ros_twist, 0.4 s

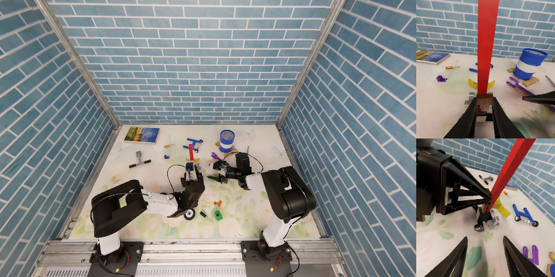R 333 -80 73, 27 90 -35, 94 -18 28, 59. L 335 6 103, 98 2 -19, 3 -100 8, 24. Camera -53 -58 801, 64 -1 -77, -1 -100 1

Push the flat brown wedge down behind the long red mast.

right_twist: {linear: {x: 0.000, y: 0.000, z: 0.000}, angular: {x: 0.00, y: 0.00, z: 0.00}}
right_gripper: {position: 0.059}
left_twist: {linear: {x: 0.003, y: 0.007, z: 0.005}, angular: {x: 0.16, y: 0.13, z: 0.04}}
left_gripper: {position: 0.021}
